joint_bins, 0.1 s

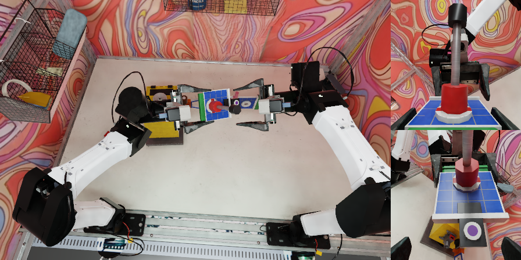R joints 13 86 77 -38 -81 -84, 281 -70 323, -11 99 -12, 78 16 60, 91. L joints -27 76 49 43 58 26, 258 14 353, 8 -99 15, -76 -15 -63, 78. Camera -87 24 853, 48 3 -88, 6 -100 0

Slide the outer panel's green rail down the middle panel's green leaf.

128 128 128 128 128 127 255 127 129 127 129 127 129 101
